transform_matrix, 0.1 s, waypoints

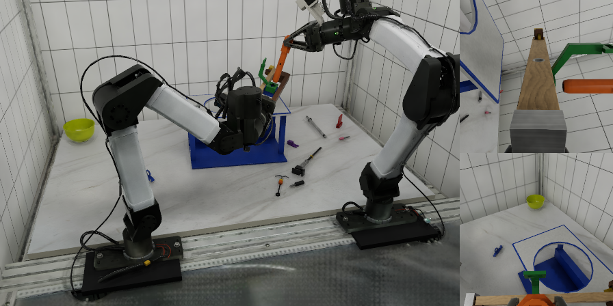R 287 -138 407, 49 83 -28, 86 -51 -1, 23. L 220 -56 263, 87 -49 0, -13 -22 97, 24. Camera -759 259 685, 85 -19 -49, -22 -98 0
right matrix: 0.151 0.859 0.489 0.287 0.233 -0.512 0.827 -0.138 0.961 -0.011 -0.278 0.407; gripper: 0.023
left matrix: 0.476 -0.130 0.870 0.220 0.841 -0.224 -0.493 -0.056 0.259 0.966 0.002 0.263; gripper: 0.024

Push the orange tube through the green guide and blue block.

right matrix: 0.151 0.860 0.488 0.289 0.233 -0.510 0.828 -0.135 0.961 -0.011 -0.277 0.399; gripper: 0.000
left matrix: 0.475 -0.125 0.871 0.220 0.842 -0.223 -0.491 -0.056 0.255 0.967 -0.001 0.263; gripper: 0.000
